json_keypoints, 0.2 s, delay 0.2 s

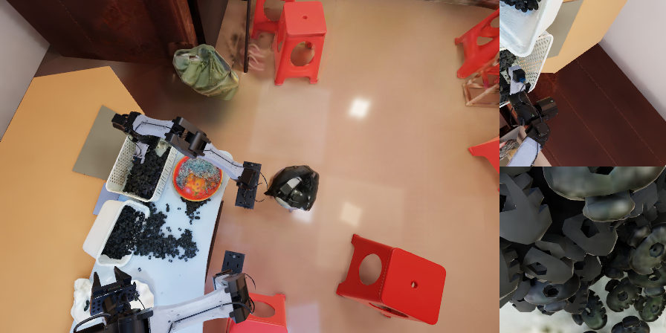R 473 -292 29, 11 -2 -99, 98 -13 11, 30. L 324 203 358, 70 -54 -46, 69 35 63, 47. Camera -53 49 1115, 5 -29 -96, -98 -19 0
{"right": {"points": [459.5, -289.7, 147.9, 447.9, -288.9, 25.9, 497.1, -295.6, 31.4]}, "left": {"points": [239.2, 267.3, 413.3, 346.8, 214.8, 378.9, 300.7, 191.0, 336.4]}}

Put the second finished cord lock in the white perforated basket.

{"right": {"points": [455.6, -286.6, 170.2, 441.7, -284.3, 48.5, 490.6, -290.9, 52.9]}, "left": {"points": [239.2, 267.3, 413.3, 347.0, 214.9, 379.1, 300.6, 191.0, 336.3]}}
